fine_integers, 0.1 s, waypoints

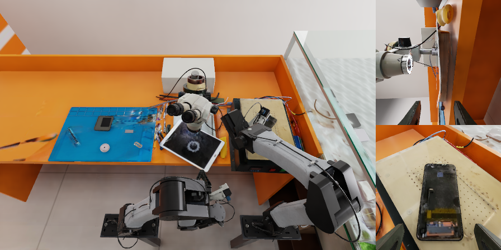R 323 -223 157, 60 -53 -60, -65 -76 2, 88. L 189 -10 32, 100 -1 -5, -5 2 -100, 41. Camera -121 39 841, 57 1 -82, 1 -100 -1
32296,-22271,15673,23904,-8726,11852,8843,18939,-966,3158,-12295,12654,-11816,4141

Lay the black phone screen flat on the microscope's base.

32303,-22871,13273,23698,-8965,12017,8906,22335,-531,3158,-12773,11839,-10907,4008
